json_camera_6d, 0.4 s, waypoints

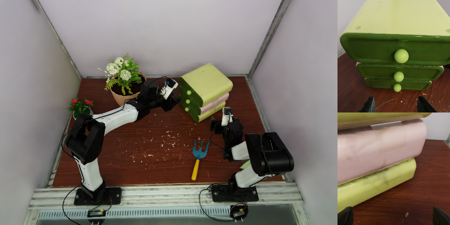R 278 28 974, -1 -60 80, 100 -5 -2, 89. L 33 -76 916, 75 -21 63, 58 67 -47, 46. Camera 920, -1 -56 -83
{"right": {"position": [0.278, 0.028, 0.974], "rotation": [-0.054, -0.801, -0.596, 0.998, -0.052, -0.020], "gripper": 0.089}, "left": {"position": [0.033, -0.076, 0.916], "rotation": [0.321, -0.715, -0.622, 0.582, 0.667, -0.466], "gripper": 0.046}}

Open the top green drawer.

{"right": {"position": [0.278, 0.028, 0.974], "rotation": [-0.054, -0.801, -0.596, 0.998, -0.052, -0.020], "gripper": 0.089}, "left": {"position": [0.099, -0.099, 0.941], "rotation": [0.326, -0.699, -0.636, 0.549, 0.688, -0.475], "gripper": 0.046}}
